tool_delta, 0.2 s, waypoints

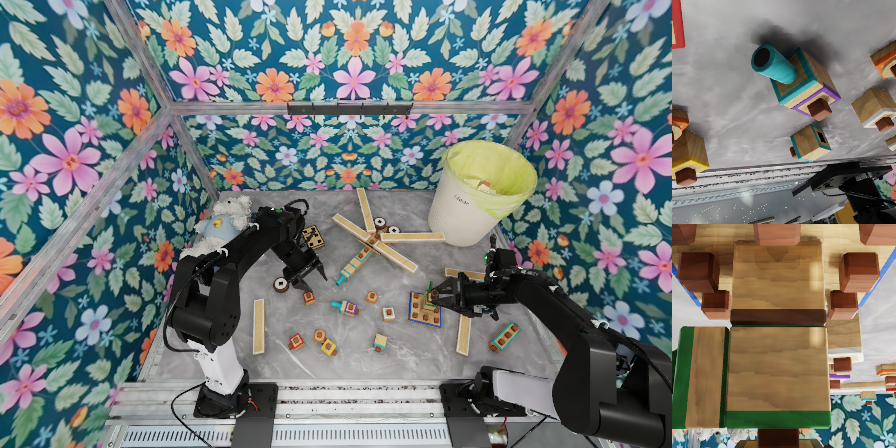R 285 688 281, -72 66 20, -25 1 -97, 30. L -52 667 313, 54 79 -29, 78 -32 54, 50. Camera 799, 0 78 62, 100 0 0

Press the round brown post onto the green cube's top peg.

R494498491503503497470 L500500500500500500501
